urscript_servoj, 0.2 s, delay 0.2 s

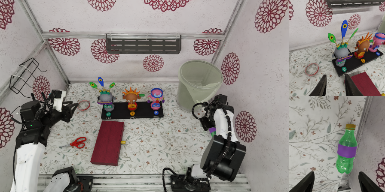R joints -25 85 66 -57 8 -37, 273 -456 133, 19 -25 -95, 18 -94 28, 74. L joints 15 51 52 -27 35 15, 298 286 306, 87 -37 -34, -39 -92 1, 30. Camera -134 -58 887, 64 -1 -77, -1 -100 1
servoj([-0.4296, 1.4841, 1.1485, -0.9866, 0.1420, -0.6483]) # right
rq_move(57) # right
servoj([0.2696, 0.8815, 0.9114, -0.4683, 0.6174, 0.2536]) # left
rq_move(175) # left

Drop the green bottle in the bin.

servoj([-0.4907, 1.6203, 1.1894, -1.0151, 0.1951, -0.6041]) # right
rq_move(174) # left
